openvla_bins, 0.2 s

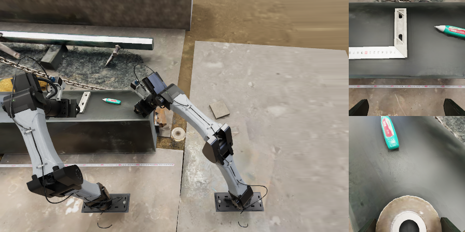R -151 -45 920, -60 18 78, 53 -64 56, 73. L -426 -25 798, 3 4 100, 100 -2 -3, 87. Camera 1091, -3 -50 -87

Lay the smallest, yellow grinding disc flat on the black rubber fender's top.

128 130 133 127 129 128 88 128 128 128 128 128 128 245
